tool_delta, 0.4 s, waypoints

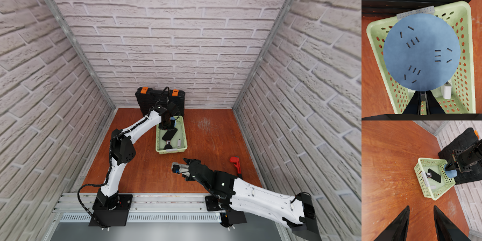R 20 632 212, -54 58 61, 26 -57 78, 43. L -85 680 473, 2 96 28, 100 0 -7, 9. Camera 800, 1 78 63, 100 -1 0

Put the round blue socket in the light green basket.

R500500500500500500501 L484499546500499501491
